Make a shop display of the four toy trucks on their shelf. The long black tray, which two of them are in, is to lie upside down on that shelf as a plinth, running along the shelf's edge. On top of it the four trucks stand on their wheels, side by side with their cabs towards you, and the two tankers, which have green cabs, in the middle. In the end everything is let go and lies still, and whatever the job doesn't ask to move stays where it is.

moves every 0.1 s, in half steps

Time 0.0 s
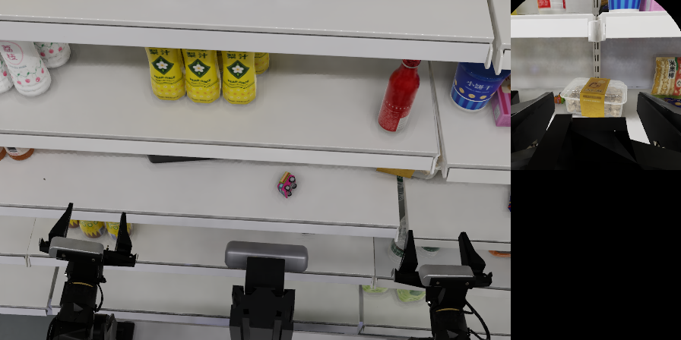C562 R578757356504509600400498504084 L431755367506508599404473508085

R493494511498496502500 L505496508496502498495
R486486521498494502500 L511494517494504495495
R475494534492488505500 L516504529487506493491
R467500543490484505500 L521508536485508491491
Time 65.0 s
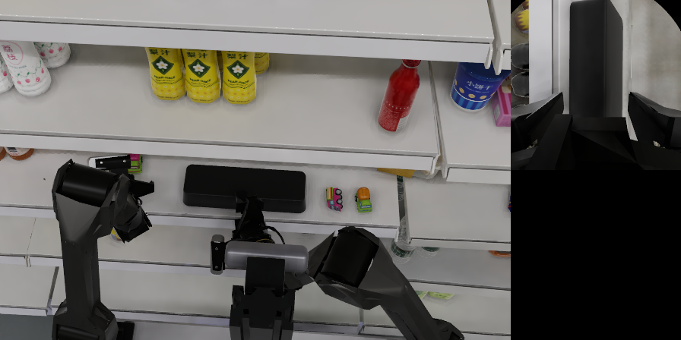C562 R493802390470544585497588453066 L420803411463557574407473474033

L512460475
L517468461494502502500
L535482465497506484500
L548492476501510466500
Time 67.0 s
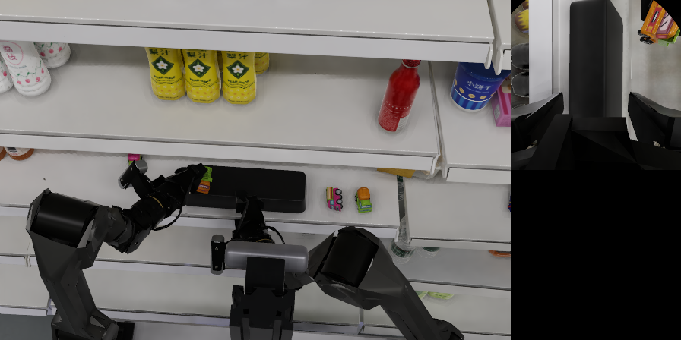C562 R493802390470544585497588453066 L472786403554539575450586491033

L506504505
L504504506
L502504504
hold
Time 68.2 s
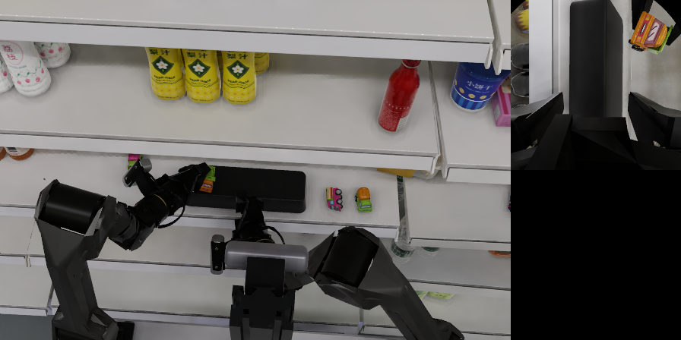C562 R493802390470544585497588453066 L473790406555539574450586491033

L499538538
L496528530
L496520522
R521490488495516514500 L497506512
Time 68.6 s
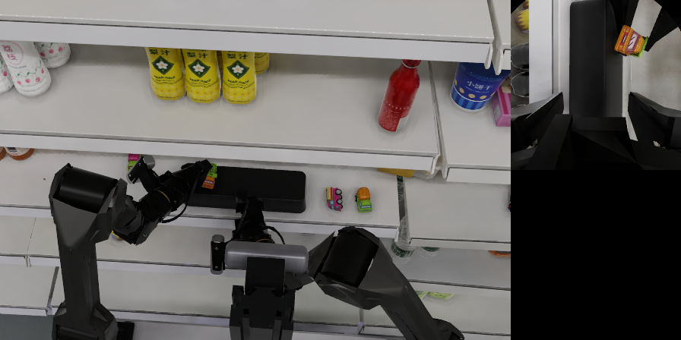C562 R493803389470544585496588453066 L474795410554539574450586491033

R540480479490530529500 L496500506
R568476476486552547495
R583474483485568561495
R595482488485576567492 L500494500500502500515
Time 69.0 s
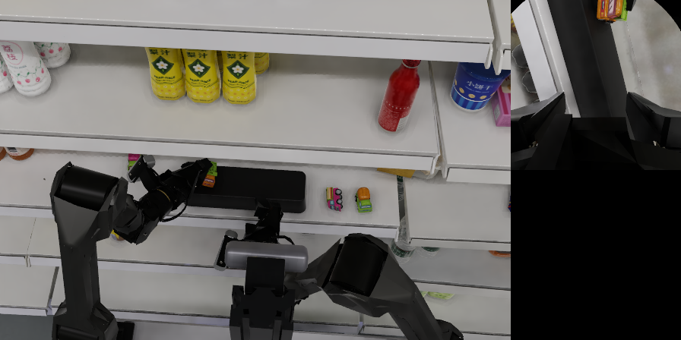C562 R502800385483546587464579451060 L474795411554538575451587492036

R602490492487580567494 L502490500500502500515
R604494494487580567494 L492492499500500502510
R604498492487578565500 L480500496
R594504496489572561500 L471500494
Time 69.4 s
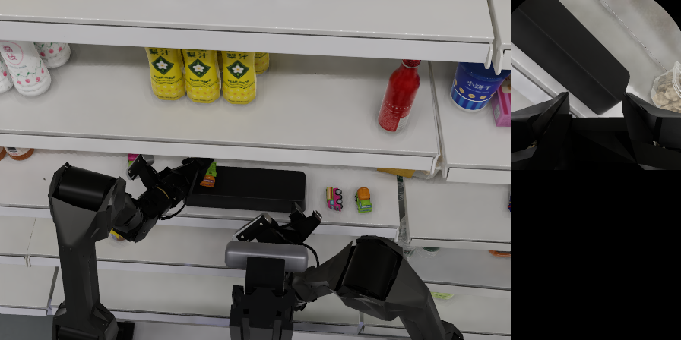C562 R515798384502549587425558469054 L473793412555537575451587493047

R589508503490568555500 L467500493
R573512508491556543500 L453486460
R559516511493546533500 L436472431
R537516507495526518500 L453474440
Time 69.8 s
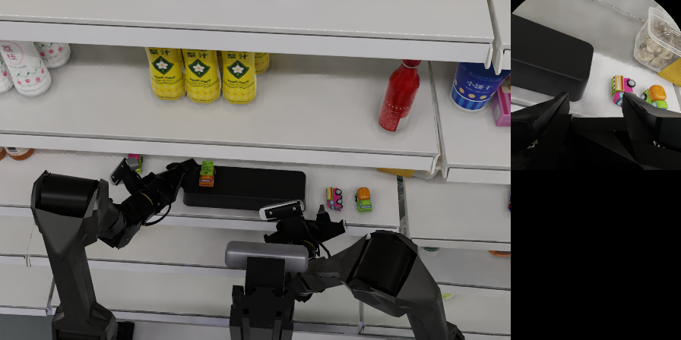C562 R528798386518555582406534498054 L464791407553539575450586492047

R516512505497514510500 L477484464
R504508502498504504500 L497492486
R502508502 L499496492
R502508502 L499498492
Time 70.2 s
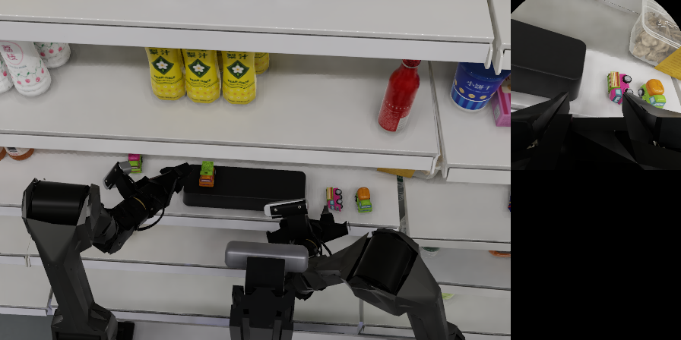C562 R529798386520556581405532501054 L463790405554538575449586493047

R502508502 L499498492
R502506502 L498498494
R500504500 L498498496
R500504500
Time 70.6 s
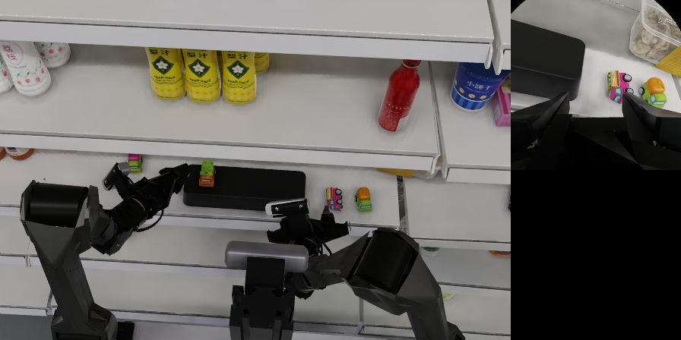C562 R529799386520556580405531502054 L463789404554538575450586492047

hold
hold
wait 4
R528504520500502500500
R553508540500504500500
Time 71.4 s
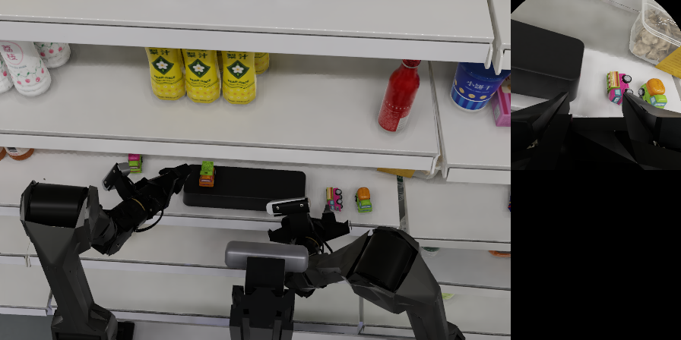C562 R530799387520556580405531502054 L463789404554538575450586492047

R567516557
R563522563500504498500
R543528559
R526530554
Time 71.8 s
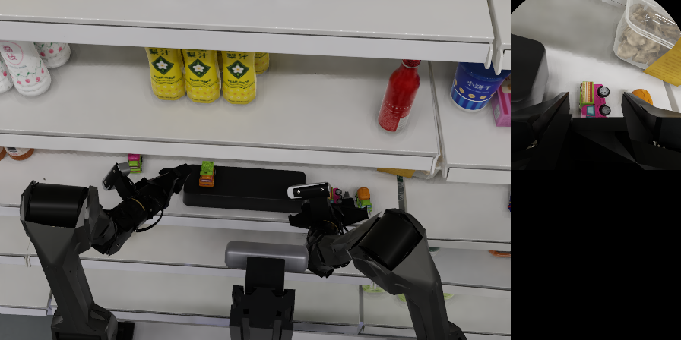C562 R542804397523557579406533504054 L463789404554538575450586492047

R509522541
R500512530
R495502518
R495496512504502504500
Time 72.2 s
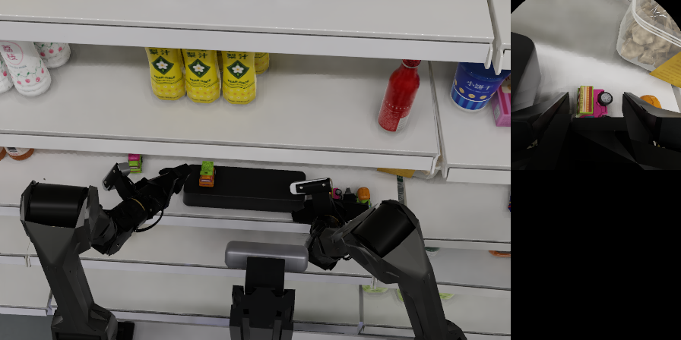C562 R543808401522558579406533503054 L463789404554538575450586492047

R497492508504502504500
R497490508504502504500
R499488508504502504495
R498488506504504504495
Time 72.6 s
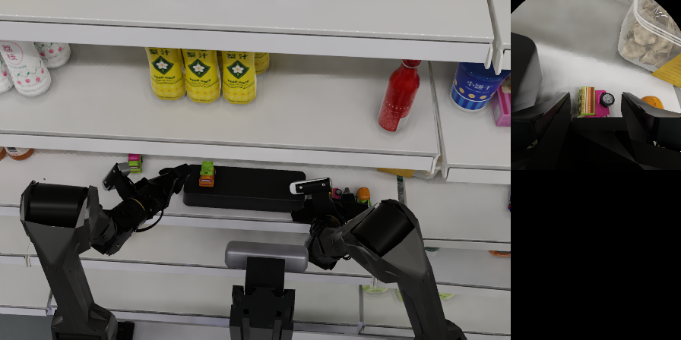C562 R542808401522558579405533502051 L463789404554538575450586492047

R498490506504504504491
R498490504502502502491
R500492502502502502491
R502494502502502500491
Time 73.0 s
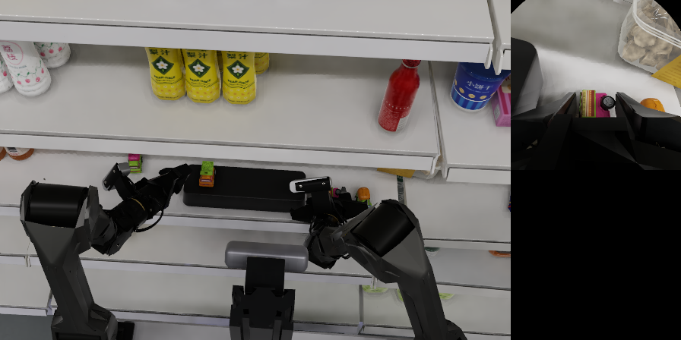C562 R542808402522557579405531503038 L463789404554538575450586492047

R500496502502500500491
R500496500502500500491
R500496500502500500495
R500496500500500500495
